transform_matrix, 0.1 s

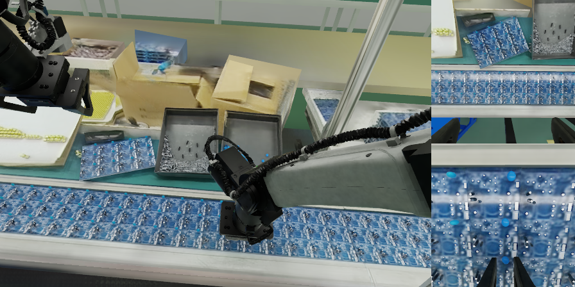R 240 -53 7, 25 3 -97, 1 -100 -3, 18. L 270 273 286, 44 -1 -90, 2 -100 2, 92. Camera -65 0 527, 75 3 -66, 7 -100 4
right matrix: 0.968 0.012 0.251 0.240 0.004 -0.999 0.034 -0.053 0.251 -0.032 -0.967 0.007; gripper: 0.018
left matrix: 0.896 0.017 0.444 0.270 0.025 -1.000 -0.012 0.273 0.443 0.021 -0.896 0.286; gripper: 0.092

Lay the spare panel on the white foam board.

right matrix: 0.964 0.013 0.266 0.240 0.000 -0.999 0.051 -0.053 0.267 -0.049 -0.963 0.015; gripper: 0.017
left matrix: 0.814 0.152 0.560 0.280 0.221 -0.974 -0.058 0.274 0.536 0.171 -0.826 0.272; gripper: 0.085
